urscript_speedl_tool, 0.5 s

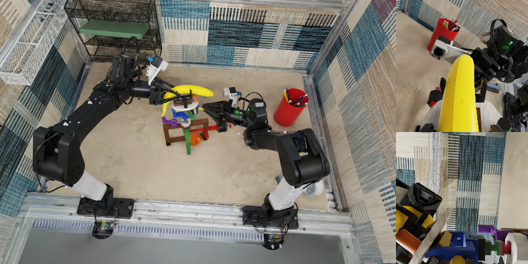R 44 728 515, -95 -1 32, 0 100 3, 12. L -62 654 523, 97 23 6, 17 -50 -85, 43. Camera 946, 2 87 49, 100 -2 0

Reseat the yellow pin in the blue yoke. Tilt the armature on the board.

speedl(in_tool([0.002, 0.000, -0.001, 0.00, 0.00, 0.01]), a=5) # right
rq_move(162) # right
speedl(in_tool([0.000, 0.000, 0.000, 0.00, 0.00, 0.00]), a=5) # left
rq_move(76) # left
